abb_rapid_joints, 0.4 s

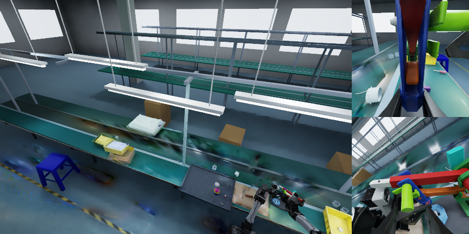R joints 12 62 33 12 11 35, 367 -147 227, 96 2 -29, -14 -84 -52, 44. L joints -23 139 81 74 70 -14, 423 -149 153, -6 -100 7, -100 6 0, 29. Camera -861 589 1754, 80 25 -54, 30 -95 0
T_ROB_R: MoveAbsJ [12.0,61.9,33.3,12.5,11.0,35.1], vmax, fine, tool0;
T_ROB_R: g_MoveTo 44.2;
T_ROB_L: MoveAbsJ [-22.9,139.5,80.9,74.0,69.7,-13.9], vmax, fine, tool0;
T_ROB_L: g_MoveTo 28.9;

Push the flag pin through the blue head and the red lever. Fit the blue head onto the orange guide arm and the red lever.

T_ROB_R: MoveAbsJ [12.4,62.4,30.7,23.2,13.4,37.9], vmax, fine, tool0;
T_ROB_R: g_MoveTo 45.5;
T_ROB_L: g_MoveTo 0.0;
